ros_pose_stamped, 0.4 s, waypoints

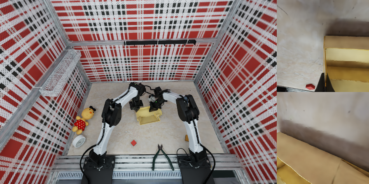R 388 -55 15, -12 52 -84, 23 -81 -54, 0. L 351 67 77, -16 2 -99, 21 -98 -5, 1. Camera -123 35 884, 64 1 -77, 0 -100 -2
right_pose: {position: {x: 0.3875, y: -0.0546, z: 0.0153}, orientation: {x: -0.951, y: -0.129, z: 0.028, w: 0.279}}
right_gripper: {position: 0.0000}
left_pose: {position: {x: 0.3508, y: 0.0668, z: 0.0768}, orientation: {x: -0.991, y: -0.106, z: 0.081, w: 0.017}}
left_gripper: {position: 0.0013}

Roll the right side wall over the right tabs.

right_pose: {position: {x: 0.3835, y: -0.0606, z: 0.0053}, orientation: {x: -0.959, y: -0.129, z: 0.038, w: 0.251}}
left_pose: {position: {x: 0.3548, y: 0.0568, z: 0.0788}, orientation: {x: -0.992, y: -0.104, z: 0.073, w: -0.008}}
left_gripper: {position: 0.0000}
